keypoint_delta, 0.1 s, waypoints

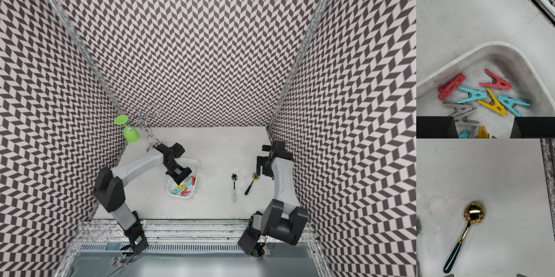R 297 744 341, 8 95 29, 98 -2 -18, 74. L -191 788 372, 27 94 -18, -67 5 -74, 14. Camera 881, -1 77 64, 100 2 0

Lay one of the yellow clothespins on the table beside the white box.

R500499501499502496499502498 L497484497515500516496500495
